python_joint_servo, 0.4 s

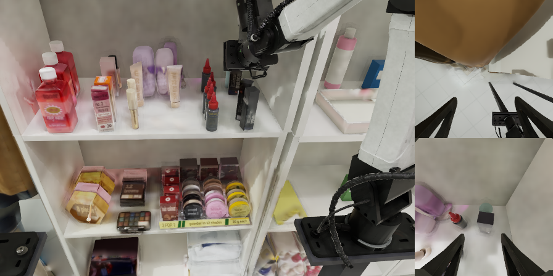R joints 23 101 56 11 18 12, 461 -174 120, 85 2 -53, 2 -100 0, 62. L joints 41 90 110 -89 18 36, 270 480 306, 46 -1 -89, 3 -100 3, 94. Camera -257 2 420, 79 -12 -61, -10 -99 5
right.servo_j([0.396, 1.758, 0.970, 0.192, 0.313, 0.207])
right.gripper.move(0.062)
left.servo_j([0.718, 1.576, 1.915, -1.549, 0.310, 0.625])
left.gripper.move(0.094)

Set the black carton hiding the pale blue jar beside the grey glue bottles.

right.servo_j([0.371, 1.840, 1.068, 0.148, 0.296, 0.215])
right.gripper.move(0.061)
